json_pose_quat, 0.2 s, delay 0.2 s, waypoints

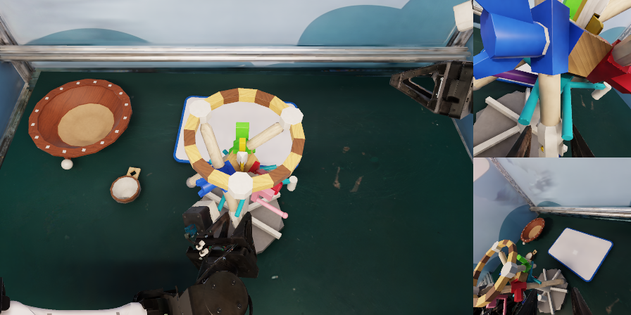R 370 -240 345, 57 74 -36, 56 -67 -49, 31. L 240 4 138, 94 -27 -20, -17 -89 43, 41. Camera 4 10 703, 54 -1 -84, -1 -100 1
{"right": {"position": [0.370, -0.240, 0.345], "rotation": [0.378, -0.811, -0.147, -0.422], "gripper": 0.031}, "left": {"position": [0.240, 0.004, 0.138], "rotation": [0.228, 0.771, 0.066, 0.591], "gripper": 0.041}}

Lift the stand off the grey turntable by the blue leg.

{"right": {"position": [0.370, -0.241, 0.345], "rotation": [0.378, -0.810, -0.146, -0.423], "gripper": 0.032}, "left": {"position": [0.239, 0.003, 0.139], "rotation": [0.232, 0.769, 0.066, 0.592]}}
